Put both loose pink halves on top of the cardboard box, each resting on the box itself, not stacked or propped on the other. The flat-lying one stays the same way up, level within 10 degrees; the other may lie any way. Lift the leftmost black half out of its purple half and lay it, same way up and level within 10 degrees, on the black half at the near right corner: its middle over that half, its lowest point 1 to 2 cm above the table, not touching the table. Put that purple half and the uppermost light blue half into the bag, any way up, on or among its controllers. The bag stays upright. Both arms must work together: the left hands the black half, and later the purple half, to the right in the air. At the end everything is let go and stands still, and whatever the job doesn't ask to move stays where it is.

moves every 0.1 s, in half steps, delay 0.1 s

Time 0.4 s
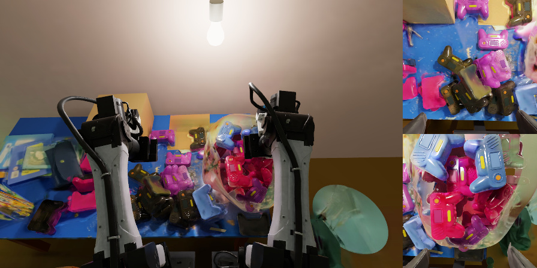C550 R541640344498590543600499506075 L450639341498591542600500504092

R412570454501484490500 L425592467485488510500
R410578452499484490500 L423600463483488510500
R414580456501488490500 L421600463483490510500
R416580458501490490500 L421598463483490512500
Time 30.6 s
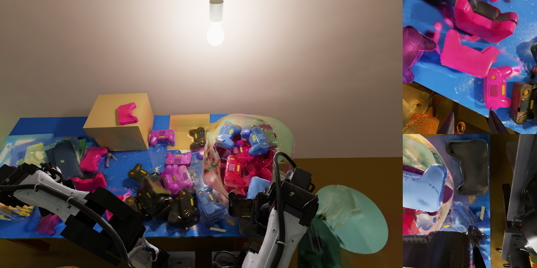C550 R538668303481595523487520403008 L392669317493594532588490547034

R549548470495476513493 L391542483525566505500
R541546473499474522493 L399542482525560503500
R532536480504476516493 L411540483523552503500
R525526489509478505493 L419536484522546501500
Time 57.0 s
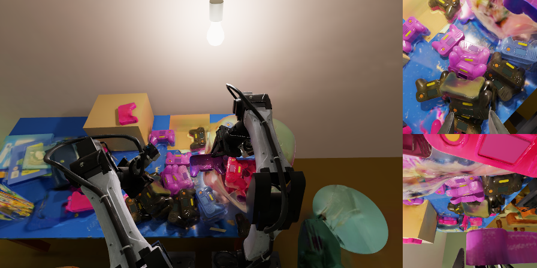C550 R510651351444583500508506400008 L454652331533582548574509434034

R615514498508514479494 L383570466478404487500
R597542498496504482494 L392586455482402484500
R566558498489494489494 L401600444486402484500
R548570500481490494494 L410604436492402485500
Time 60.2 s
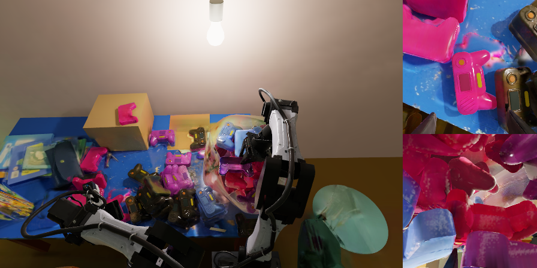C550 R533664353455589496506499400021 L418684315482584551591494541071

R491482507507502505500
R491480507507502505500
R493476507509504505500 L499506506
R497470508510506503500 L495512513502500502500
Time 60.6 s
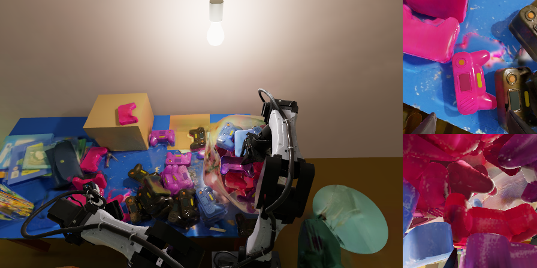C550 R533665353455589496506498400021 L417684315482584551591494541071

R503454508516508500500 L491530525506498501500
R511440509522512499500 L492550535510498499500
R516414502532516496500 L497564541510498497500
R517398494538520495500 L501568540509496493500
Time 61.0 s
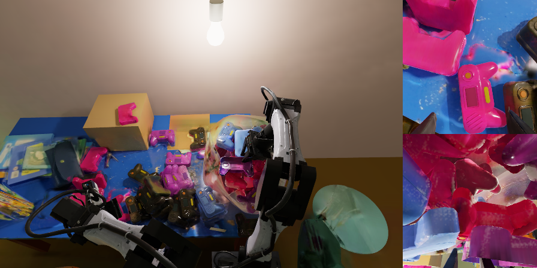C550 R535661353455589502504504400021 L413687319476580556591498542071

R513386478542522495500 L506566532505496491500
R510382463542522495500 L507562521503496490500
R504402465534520498500 L507556511499498490500
R501426472526516499500 L507548507497498492500
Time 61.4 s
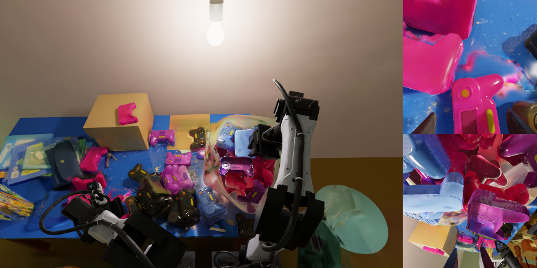C550 R538645349461589524495524403021 L412696324475577559590496543071

R498458486512510503500 L509538505497500494500
R497476494506506503500 L508530503497500494500
R496484498504504503500 L508520501497500494500
R496486497504504503500 L508514501
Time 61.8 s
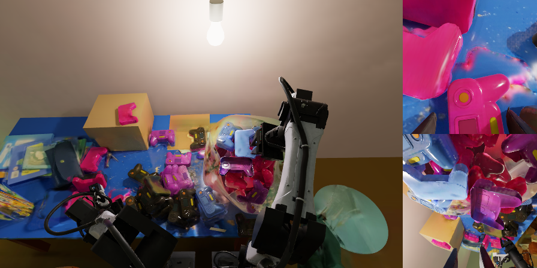C550 R538639347463587532492531405021 L412701325476577559590495543071

R496486497502504504500 L506512501
R496486497502504504500 L506512501
R496486497 L508512501
R498490498 L506508501
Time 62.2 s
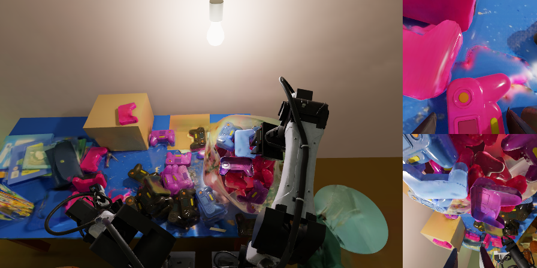C550 R538639347462587532490531405021 L412702325477578559590494543071

R498492498 L504504502
hold
hold
hold
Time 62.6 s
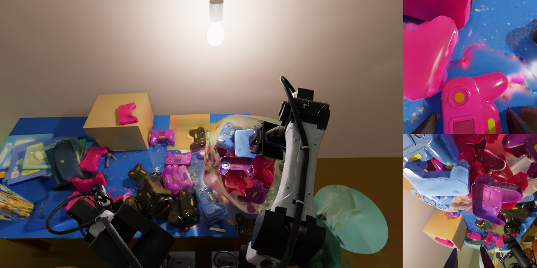C550 R538637347462586534489532406021 L413702325478578558590494543071

hold
L500500500498500500492
L500500500500500500492
L498500500500500500484
L500500500500500500484
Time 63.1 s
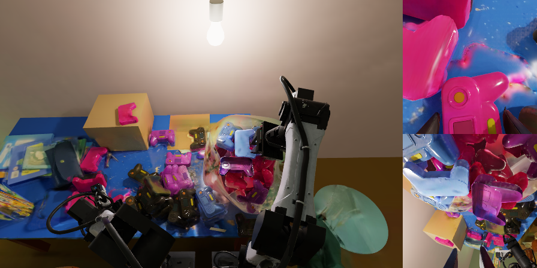C550 R538637347462586534489532406021 L413702325478578558590494543061

L498500500500500500484
L498500500500500500484
L498500500500500500492
L498500500500500500492
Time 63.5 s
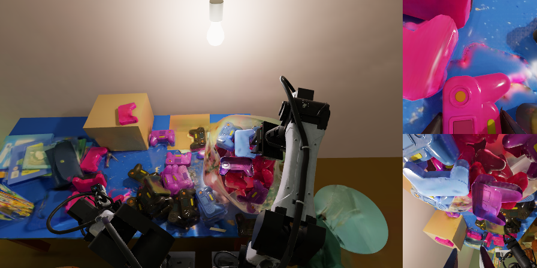C550 R538637347462586534489532406021 L413702325478578558590494543057

L500498496500504500492
L499496492500508500490
L501482488500514500490
L500468482500520502490
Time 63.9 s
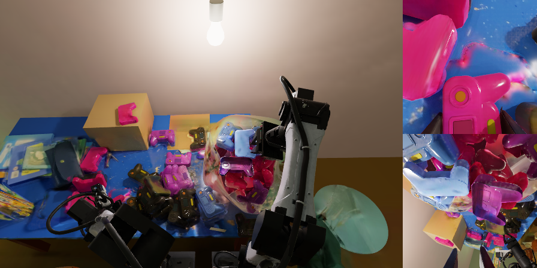C550 R538637347462586534489532406021 L413702325479579558591493542057

L495436489502516504490
L490406499505512509490
L474364521510510515490
L466340534512506517490
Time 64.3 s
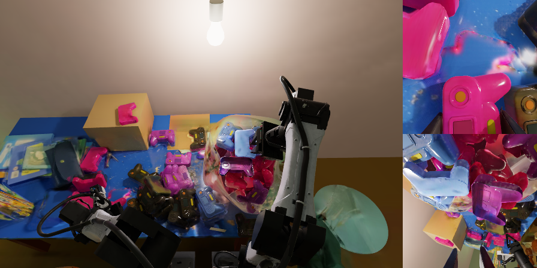C550 R538637347462586534489532406021 L416696321487582556592489537057

L465334559512504515490
L469338578510502513490
L473364606507498511490
L474394622505492507490
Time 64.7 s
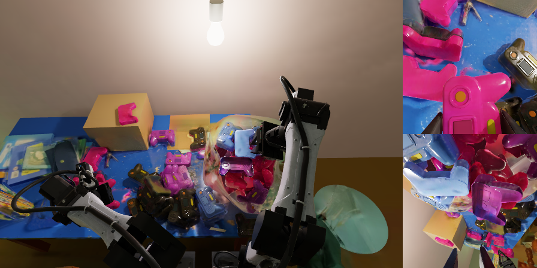C550 R538637347462586534489532406021 L411672331484579560594494533057

L479418629502486502490
L475420630500482502490
L473420624502482502490
L472422620502482504490
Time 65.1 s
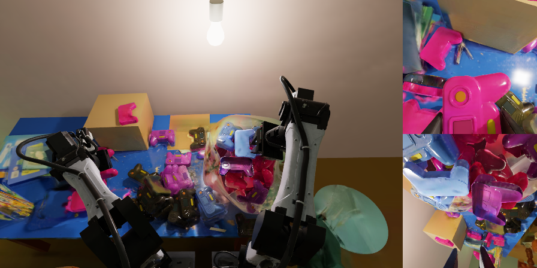C550 R538637347462586534489532406021 L409659354483578560595496532057

L473428612502484504490
L475430608503486506490
L470440602505486505490
L468448603507488507490
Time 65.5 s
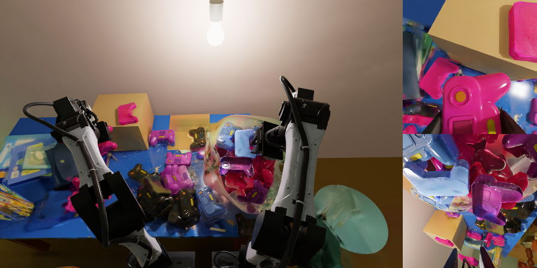C550 R538637347462586534489532406021 L405650375480578559593496536057

L462464599507490507490
L459476596509492505490
L454488590509494505490
L456494584509494505490
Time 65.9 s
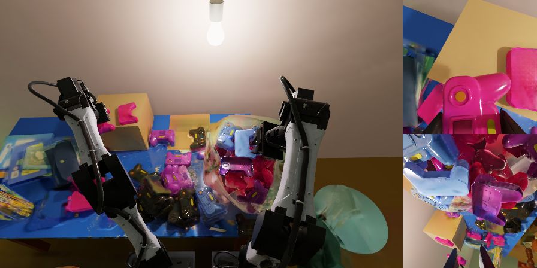C550 R538637347462586534489532406021 L399646392477576561592497539057

L457496580509496505490
L461496575511496507490
L464510567511498507490
L469526558511498507490
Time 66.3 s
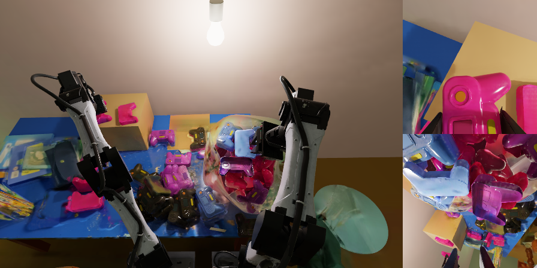C550 R538637347462586534489532406021 L391649408474572564592497540057

L481538541504498503490
L491544523500498500490
L497536512
L499530506
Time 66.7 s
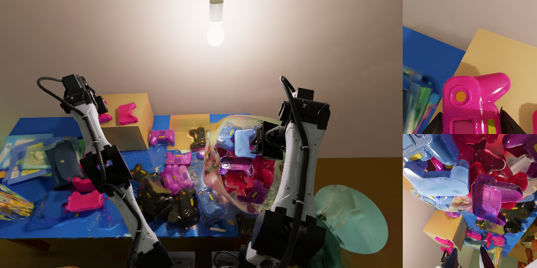C550 R538637347462586534489532406021 L388656413473571566591497540057

L500516502
L502504500
hold
hold
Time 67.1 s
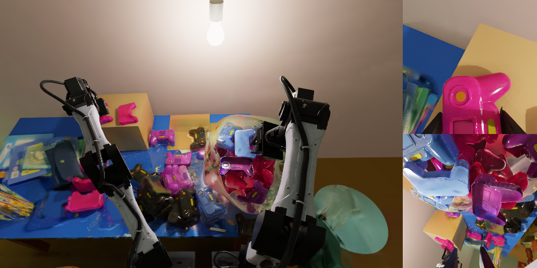C550 R538637347462586534489532406021 L388658413473571565591497541057

hold
hold
hold
hold
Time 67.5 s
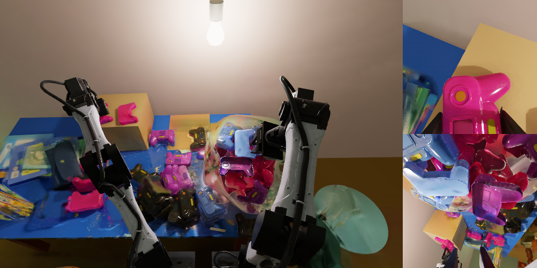C550 R538637347462586534489532406021 L387659413473571565591497541057

hold
hold
hold
hold
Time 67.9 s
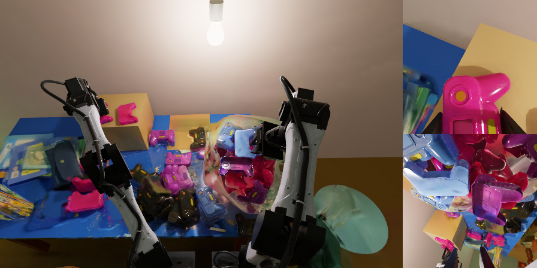C550 R538637347462586534489532406021 L387659413472571565591497541057

hold
hold
L502498500500502500518
L502498500500502500518
L500494500500502500512
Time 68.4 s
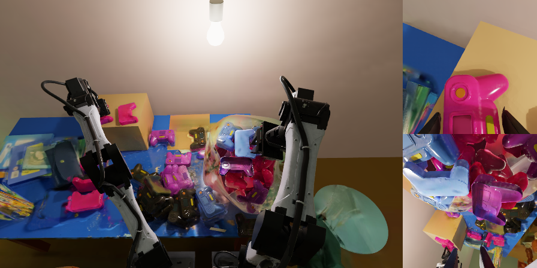C550 R538637347462586534489532406021 L388660413473572564591497541067

L496488502
L495484505
L493482507506500503500
L493474505507500505500
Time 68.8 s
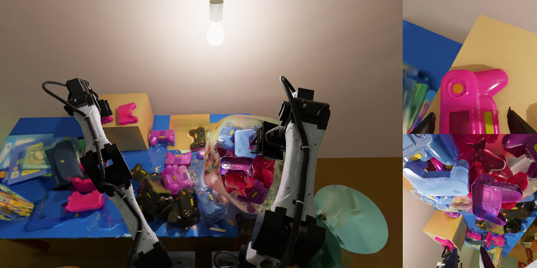C550 R538637347462586534489532406021 L389660412474573563591497541073

L495470505506500503500
L494442503511500507500
L494422503515498508500
L506418483511498505500
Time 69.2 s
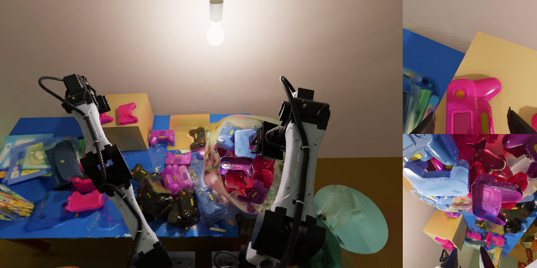C550 R538637347462586534489532406021 L388653413471568567591498541073

L516408464508498503500
L536416429500500498500
L551410403498500498500
L561420384494500497500
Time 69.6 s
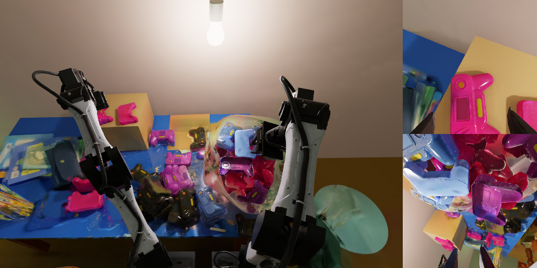C550 R538637347462586534489532406021 L391644407472569567591498541073

L561440384491500495500
L546472410489500495500
L532492434489500495500
L516508464491500495500
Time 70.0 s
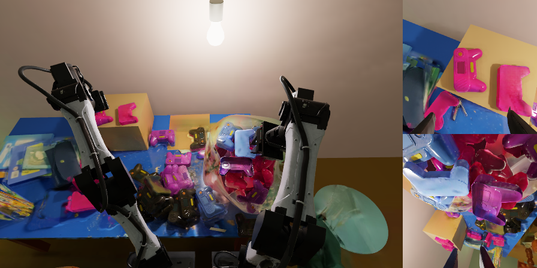C550 R538637347462586534489532406021 L401632391472571565591498540073

L508514479494498497500
L503510488
L501506488
L501500488
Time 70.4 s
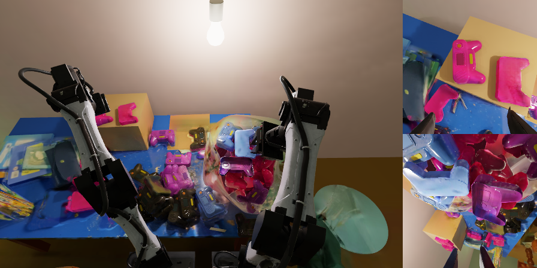C550 R538637347462586534489532406021 L402633389474573563591498540073

L501500488
L501500490
L501498494
hold
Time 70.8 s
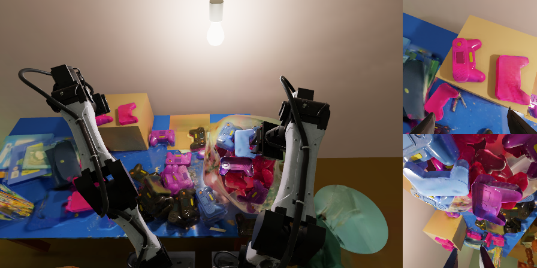C550 R538637347462586534489532406021 L403633388474573563591498540073

hold
hold
hold
hold
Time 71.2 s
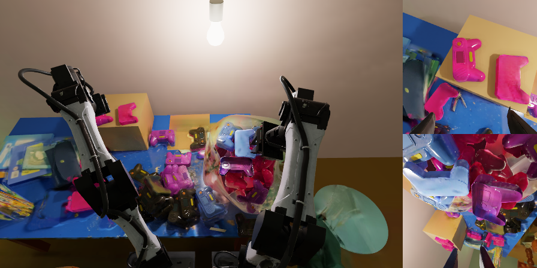C550 R538637347462586534489532406021 L403633388474573563591498540073

hold
hold
hold
hold
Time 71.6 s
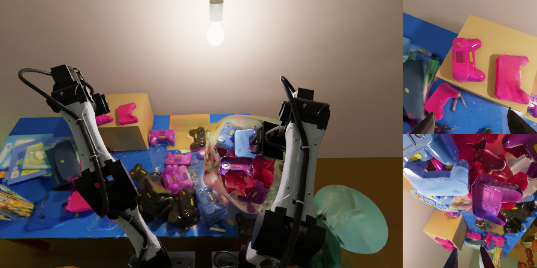C550 R538637347462586534489532406021 L403633388474573563591498540073

hold
hold
hold
hold
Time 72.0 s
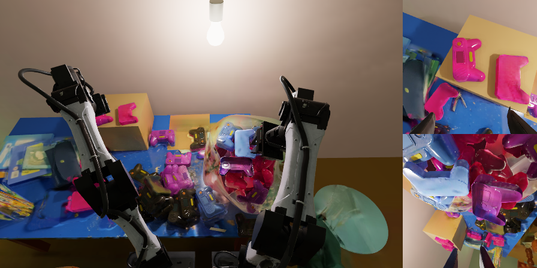C550 R538637347462586534489532406021 L403633388474573563591498540073

hold
hold
hold
hold
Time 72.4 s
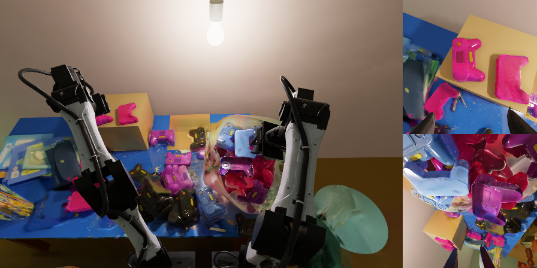C550 R538637347462586534489532406021 L403633388474573563591498540073

done
